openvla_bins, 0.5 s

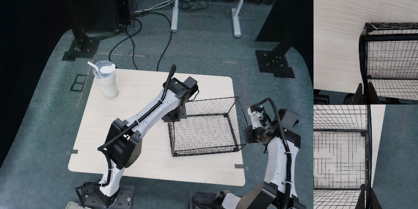R 384 114 821, -6 0 100, 100 -7 6, 5. L 64 69 841, -2 47 88, 100 -7 5, 8. Camera 910, 1 -49 -87

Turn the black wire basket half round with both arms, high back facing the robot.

107 105 122 129 114 103 0 105 138 105 129 114 104 0
